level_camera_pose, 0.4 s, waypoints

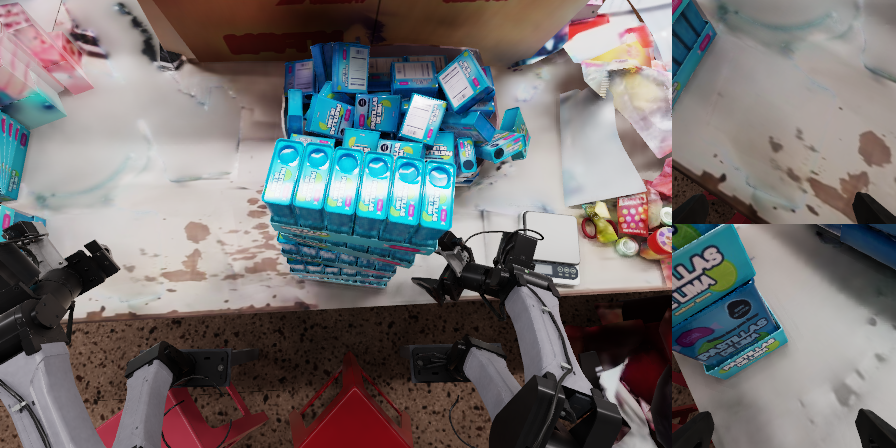R 199 769 155, -70 62 36, 58 20 79, 91. L -486 637 132, -34 78 53, 84 -1 55, 91. Camera 844, -1 95 31, 100 1 0
R550692289430562536558520579091 L378659283466578553584499555091

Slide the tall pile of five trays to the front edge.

R549690287429563533568574505092 L378659283466578553584499555092
